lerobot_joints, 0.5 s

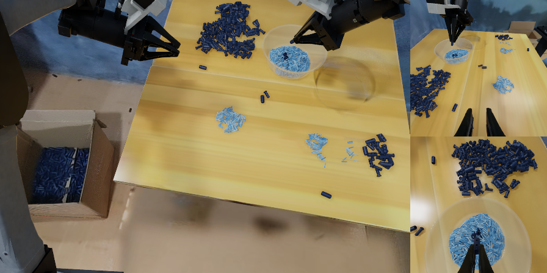R joints 10 137 117 -47 -33 -50, 524 -126 81, 23 59 -77, 92 -38 -1, 7. L joints -2 130 104 -62 68 87, 436 141 131, -2 -93 -38, -100 1 2, 18. Camera 37 58 557, 44 3 -90, 4 -100 -1
{"right_j1.pos": 9.9, "right_j2.pos": 136.7, "right_j3.pos": 117.0, "right_j4.pos": -47.1, "right_j5.pos": -32.6, "right_j6.pos": -50.4, "right_grip.pos": 7, "left_j1.pos": -1.5, "left_j2.pos": 130.1, "left_j3.pos": 103.6, "left_j4.pos": -61.5, "left_j5.pos": 67.9, "left_j6.pos": 87.0, "left_grip.pos": 19}

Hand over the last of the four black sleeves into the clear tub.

{"right_j1.pos": 9.8, "right_j2.pos": 137.4, "right_j3.pos": 113.4, "right_j4.pos": -43.7, "right_j5.pos": -32.6, "right_j6.pos": -50.5, "right_grip.pos": 1, "left_j1.pos": -1.5, "left_j2.pos": 130.1, "left_j3.pos": 103.6, "left_j4.pos": -61.5, "left_j5.pos": 67.9, "left_j6.pos": 87.0, "left_grip.pos": 19}
